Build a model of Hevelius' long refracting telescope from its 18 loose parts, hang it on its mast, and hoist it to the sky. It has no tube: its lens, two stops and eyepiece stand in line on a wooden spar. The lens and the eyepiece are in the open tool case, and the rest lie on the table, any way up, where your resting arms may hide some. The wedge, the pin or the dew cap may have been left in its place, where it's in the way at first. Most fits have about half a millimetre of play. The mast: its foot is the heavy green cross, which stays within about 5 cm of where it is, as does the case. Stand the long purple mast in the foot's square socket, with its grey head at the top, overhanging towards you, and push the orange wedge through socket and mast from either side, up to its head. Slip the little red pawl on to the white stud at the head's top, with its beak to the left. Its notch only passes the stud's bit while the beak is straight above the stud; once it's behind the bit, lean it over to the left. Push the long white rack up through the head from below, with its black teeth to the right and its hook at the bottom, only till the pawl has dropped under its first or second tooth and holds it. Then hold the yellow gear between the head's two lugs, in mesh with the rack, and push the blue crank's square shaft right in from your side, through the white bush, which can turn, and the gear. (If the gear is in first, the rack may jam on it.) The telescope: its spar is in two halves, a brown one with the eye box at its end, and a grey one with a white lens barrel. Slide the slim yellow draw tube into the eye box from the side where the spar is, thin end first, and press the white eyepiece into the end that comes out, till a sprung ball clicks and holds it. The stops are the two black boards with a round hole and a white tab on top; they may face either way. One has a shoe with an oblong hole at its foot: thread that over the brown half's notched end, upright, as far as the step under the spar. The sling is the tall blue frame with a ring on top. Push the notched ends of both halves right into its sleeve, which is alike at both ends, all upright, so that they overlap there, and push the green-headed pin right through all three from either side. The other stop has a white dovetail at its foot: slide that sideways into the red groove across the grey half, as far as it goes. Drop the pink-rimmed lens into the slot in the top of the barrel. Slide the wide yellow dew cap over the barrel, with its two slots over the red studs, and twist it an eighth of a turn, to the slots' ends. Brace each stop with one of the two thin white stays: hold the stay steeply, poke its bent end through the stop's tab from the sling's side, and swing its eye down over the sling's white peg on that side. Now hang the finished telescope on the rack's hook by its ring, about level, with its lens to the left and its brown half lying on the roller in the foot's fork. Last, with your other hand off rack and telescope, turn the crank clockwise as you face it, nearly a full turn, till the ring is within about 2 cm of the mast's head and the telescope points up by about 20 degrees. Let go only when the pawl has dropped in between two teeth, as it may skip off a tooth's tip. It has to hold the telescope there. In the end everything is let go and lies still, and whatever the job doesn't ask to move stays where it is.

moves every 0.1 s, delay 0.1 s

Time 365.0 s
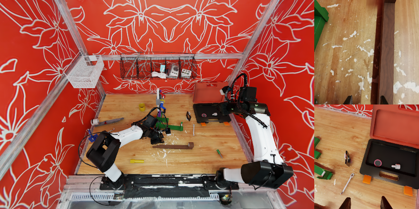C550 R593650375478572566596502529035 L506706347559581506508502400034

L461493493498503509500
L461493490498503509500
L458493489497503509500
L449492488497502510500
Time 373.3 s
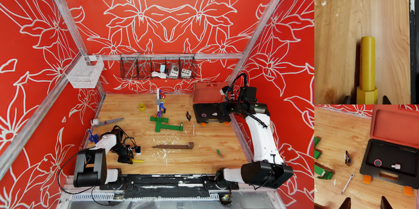C550 R593650375478572566596502529035 L459717314545587479501476403024

L500500500499501500477
L500500500499501500477
L501499500500501500477
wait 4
L503487500501501501490
L505475501502503502490
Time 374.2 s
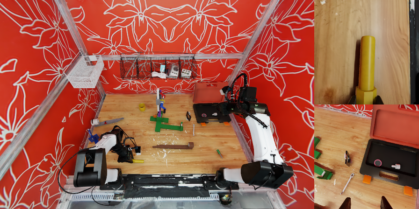C550 R593650375478572566596502529035 L459717314544587478501475403024

L522468507510508510490
L536468513517512517490
L548475515525512520490
L550481522530506521490
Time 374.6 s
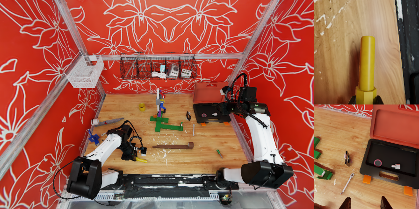C550 R593650375478572566596502529035 L470708314528594483479488403024

L552486531538500516490
L557485541544497510490
L562486546549494500490
L568485549551494492490
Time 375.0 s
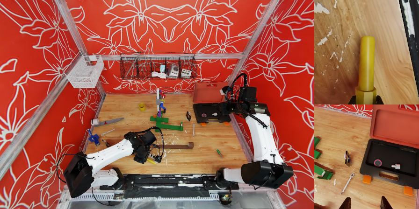C550 R593650375478572566596502529035 L485707317508599512464514408024

L573484549551493481490
L575485548549493473490
L573486544544493466490
L575483542540494461490
